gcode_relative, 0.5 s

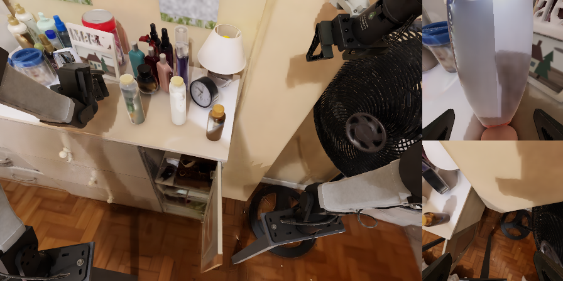R 277 -351 309, 47 1 -88, 2 -100 0, 92. L 506 278 67, 87 33 -36, 34 -94 -3, 91. Camera -82 5 557, 55 -18 -82, -18 -98 9

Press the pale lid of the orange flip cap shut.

T2 G91 G1 X-50.1 Y-0.5 Z12.2 A0.0 B0.7 C-1.4 S91.8
